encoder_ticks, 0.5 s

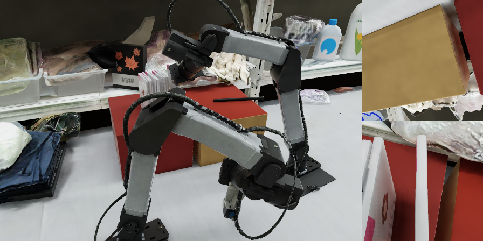R joints 61 109 122 -76 44 46, 304 3 308, 77 -4 -64, 3 -99 10, 5. L joints -124 101 73 -82 -60 84, -26 10 166, 81 -34 -47, 50 83 25, 44. Camera -494 426 687, 75 -41 -52, -48 -88 0
2745,3288,3435,1188,2548,2570,5,639,3199,2884,1119,1366,3004,44

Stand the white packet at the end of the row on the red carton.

2741,3305,3441,1205,2570,2566,0,639,3190,2879,1115,1370,3010,45
